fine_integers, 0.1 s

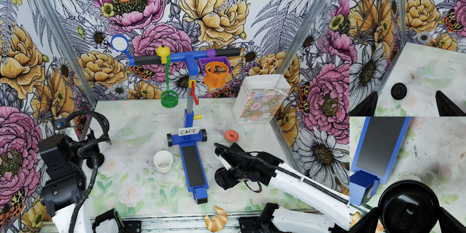R 170 -155 128, 27 16 -95, 50 -87 0, 81. L 237 395 332, 86 28 -42, 31 -95 0, 82. Camera -109 72 860, 64 -2 -77, -3 -100 0
17021,-15467,12771,-29203,-7805,-4697,8118,23695,39503,33188,-24826,-3914,-15888,8163

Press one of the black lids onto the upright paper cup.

16997,-15470,12785,-29212,-7811,-4685,7240,23707,39508,33199,-24828,-3915,-15886,8224
